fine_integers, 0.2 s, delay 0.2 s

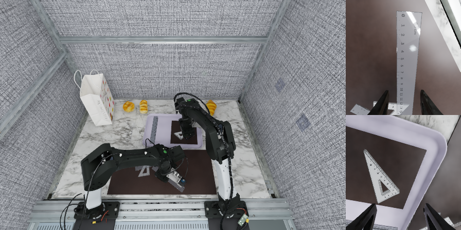R 383 -133 84, 0 -1 -100, -98 -20 0, 69. L 149 -28 30, -6 -10 -99, -81 59 -1, 43. Camera -126 -52 876, 64 0 -77, -1 -100 0
38321,-13252,8408,24295,-19745,152,6914,14937,-2751,3034,13750,-27120,1019,4330

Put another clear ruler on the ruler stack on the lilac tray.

38321,-13251,8407,24295,-19745,151,6962,14542,-2747,2487,13460,-27083,904,4380
